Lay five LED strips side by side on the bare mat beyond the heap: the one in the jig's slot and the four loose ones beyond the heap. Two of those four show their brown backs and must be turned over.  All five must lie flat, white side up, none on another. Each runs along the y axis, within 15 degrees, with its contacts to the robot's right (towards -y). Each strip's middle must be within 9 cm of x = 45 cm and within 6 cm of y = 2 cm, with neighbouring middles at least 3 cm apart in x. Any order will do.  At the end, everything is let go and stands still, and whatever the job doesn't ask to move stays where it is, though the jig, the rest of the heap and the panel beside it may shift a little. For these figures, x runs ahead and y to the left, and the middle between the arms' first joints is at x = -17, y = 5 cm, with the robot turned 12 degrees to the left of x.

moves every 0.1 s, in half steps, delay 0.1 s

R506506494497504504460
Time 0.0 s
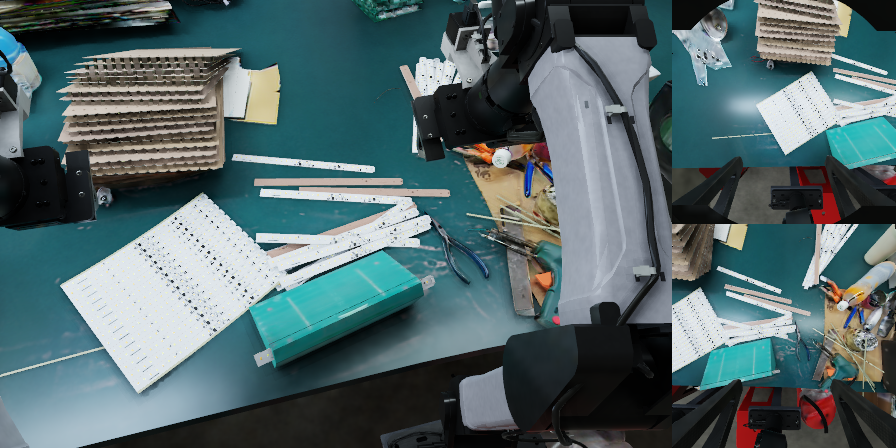C554 R535609361489590541597502523092 L422605332489587548598501522092

R511510487497508506460
R522526469491522517463
R527536453490530526482
R528544432490546540491
R523546423493556550500
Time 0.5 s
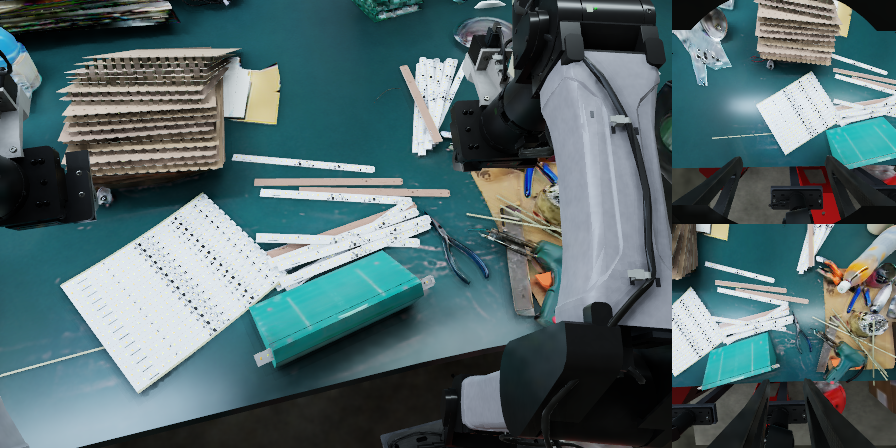C554 R541615356488592536599509510035 L422605332489587548598501522092

R510552423495562558500
R499552432497564561500
R485556444498564563500
R476556454501566564500
R465562462504566564500
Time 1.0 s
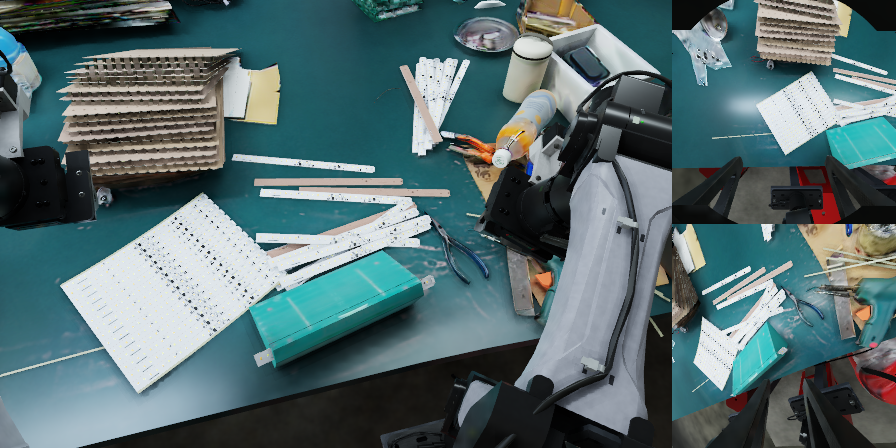C554 R547629340475589538585539465035 L422605332489587548598501522092

R460566470504568564500
R453576485504562562500
R449580499504556557500
R455568523506542544500
R465552540507532533500
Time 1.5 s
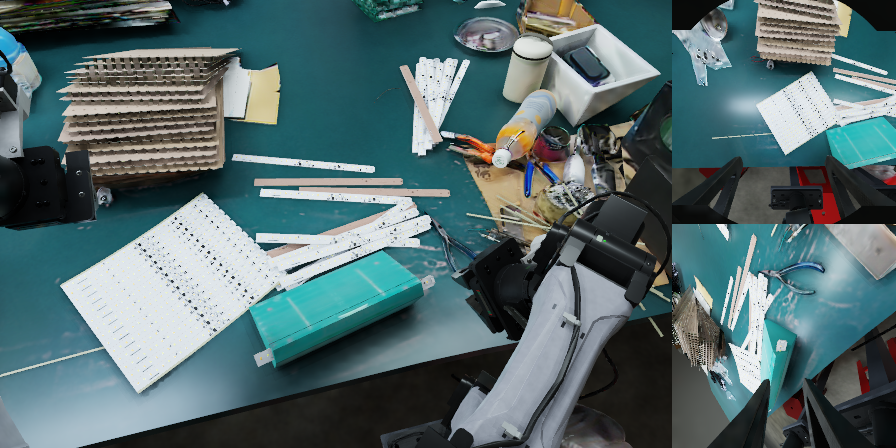C554 R540649332464580548546560435035 L422605332489587548598501522092

R478524547511518519500
R487508542510512510500
R494494531510508506500
R495492519506506503500
R498496508504504503500
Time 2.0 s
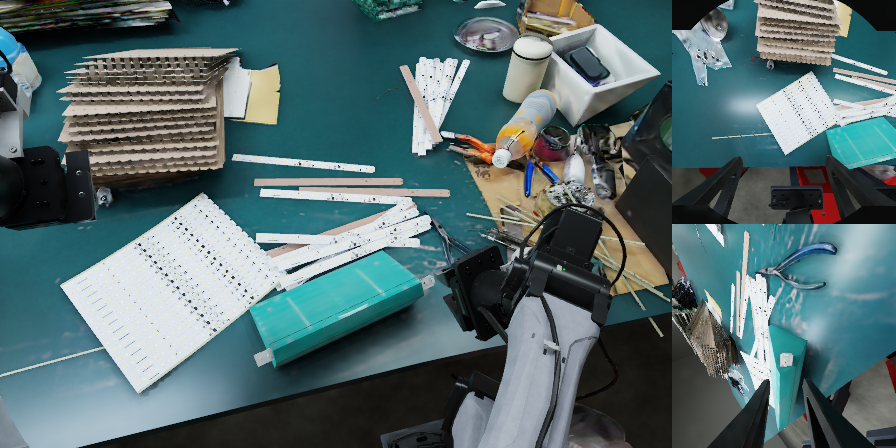C554 R536654338462575554535566433035 L422605332489587548598501522092

R495500503
R496502500
R496502500
hold
hold
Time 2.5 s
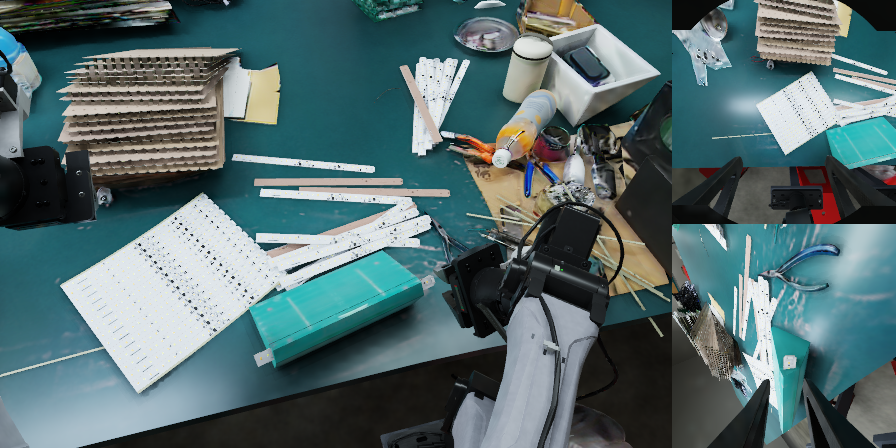C554 R536654339462574555533567433035 L422605332489587548598501522092

hold
hold
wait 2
R501504502
R500508504
R500520512
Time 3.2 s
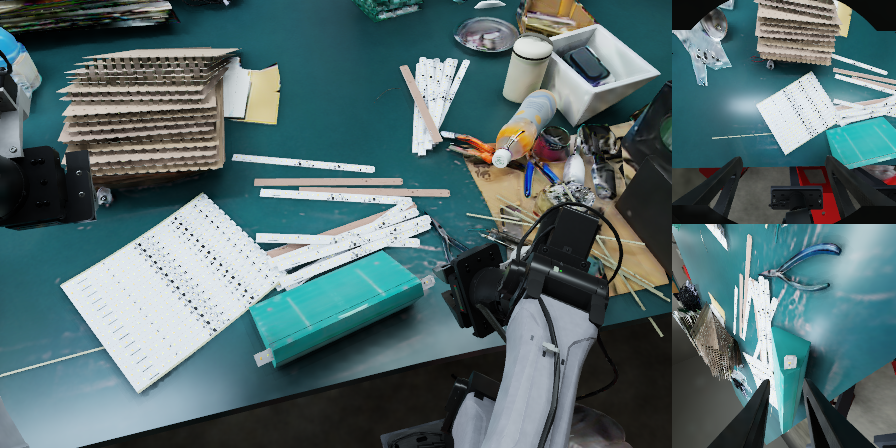C554 R536654339462574555533567433035 L422605332489587548598501522092

R498530517
R495534524
R493534529
R497524527
R501514527503506498500
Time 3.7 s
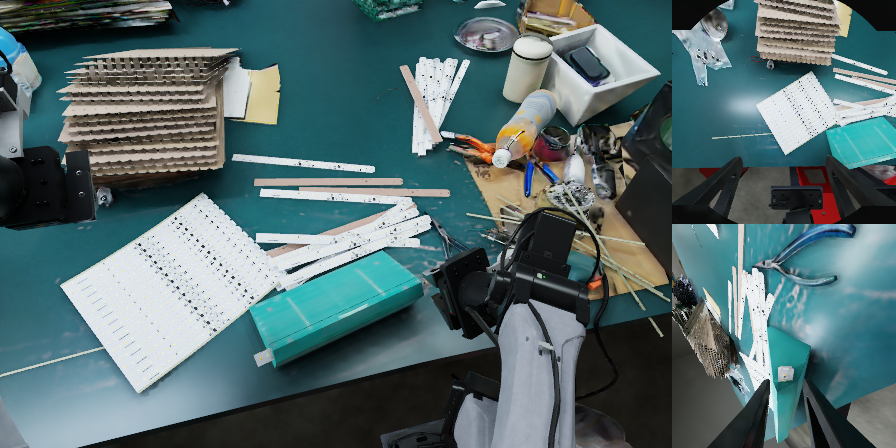C554 R533660341459574554534567434035 L422605332489587548598501522092

R507504521503508498500
R508502514501506497500
R509502509499504498475
R507504505499504498475
R506502503499502498487
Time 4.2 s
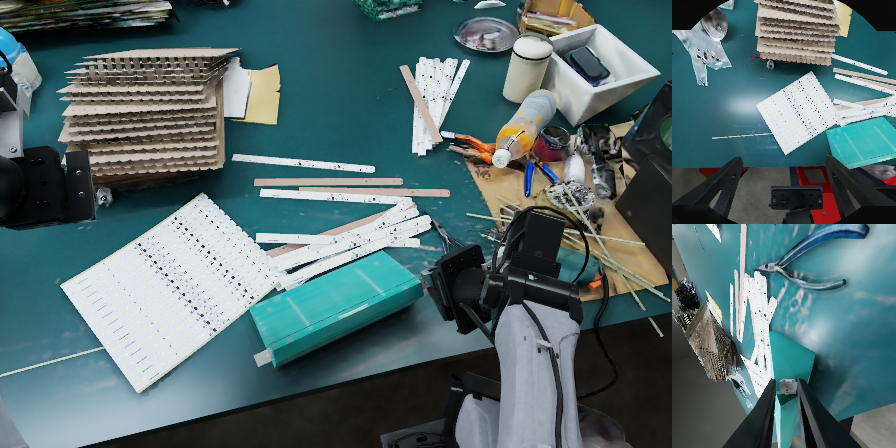C554 R533661343461573556533568435020 L422605332489587548598501522092

R506502503499502498494
R513502507499502498494
R517500511499502498494
R521494521499500498504
R522486531
R517468548503502494500
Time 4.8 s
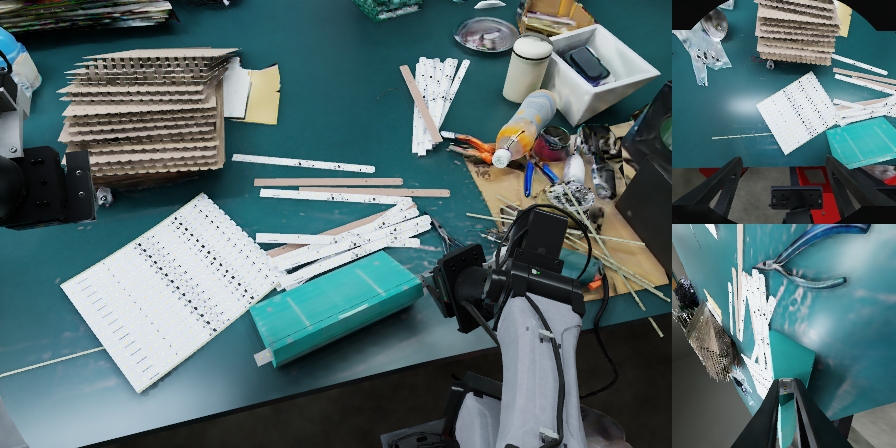C554 R533661343458573554532568434016 L422605332489587548598501522092

R515454565507504492500
R521432596509508491500
R529412621512512493500
R538402662515516494500
R545404683513518495500
